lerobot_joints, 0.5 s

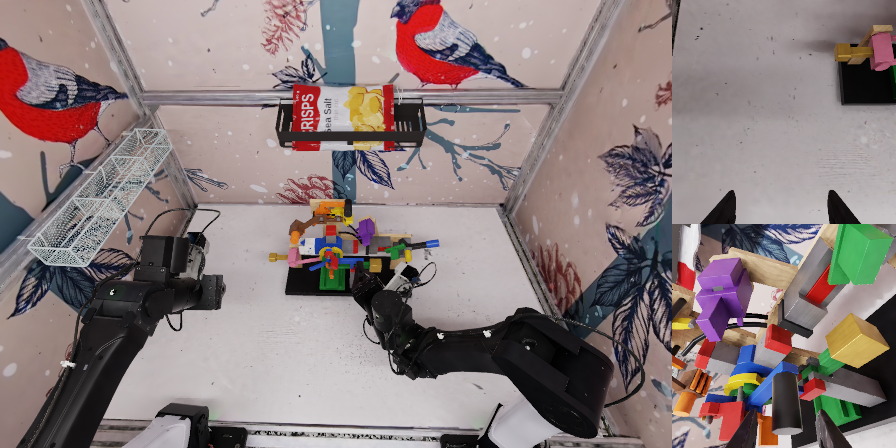R joints 50 91 32 48 33 68, 336 -44 155, 94 29 -17, -1 -48 -88, 36. L joints -3 54 60 -58 -2 -4, 250 292 216, 60 0 -80, 0 -100 0, 56. Camera -120 -6 802, 70 4 -72, 3 -100 -2
{"right_j1.pos": 50.4, "right_j2.pos": 91.4, "right_j3.pos": 32.1, "right_j4.pos": 48.1, "right_j5.pos": 32.6, "right_j6.pos": 68.4, "right_grip.pos": 39, "left_j1.pos": -3.3, "left_j2.pos": 54.0, "left_j3.pos": 59.5, "left_j4.pos": -58.2, "left_j5.pos": -2.0, "left_j6.pos": -3.6, "left_grip.pos": 61}

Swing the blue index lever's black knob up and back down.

{"right_j1.pos": 49.1, "right_j2.pos": 94.3, "right_j3.pos": 34.8, "right_j4.pos": 48.2, "right_j5.pos": 30.8, "right_j6.pos": 67.4, "right_grip.pos": 21, "left_j1.pos": -3.3, "left_j2.pos": 54.0, "left_j3.pos": 59.5, "left_j4.pos": -58.2, "left_j5.pos": -2.0, "left_j6.pos": -3.6, "left_grip.pos": 62}
